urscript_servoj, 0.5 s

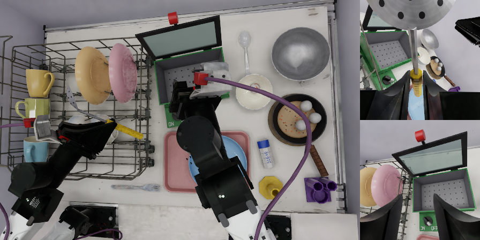R joints 26 83 85 -19 11 27, 414 -121 362, 92 24 -30, 12 -92 -38, 46. L joints -25 64 48 12 11 -41, 328 87 318, 80 -60 -8, -40 -63 66, 16. Camera 288 -206 876, 8 19 -98, 0 -98 -19
servoj([0.4538, 1.4426, 1.4753, -0.3401, 0.1842, 0.4670]) # right
rq_move(125) # right
servoj([-0.4444, 1.1096, 0.8324, 0.2028, 0.1967, -0.7099]) # left
rq_move(210) # left

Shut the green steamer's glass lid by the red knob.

servoj([0.4732, 1.7246, 1.6302, -0.1396, 0.2998, 0.1911]) # right
servoj([-0.3959, 0.8984, 0.7935, 0.0065, 0.3228, -0.3871]) # left
rq_move(255) # left
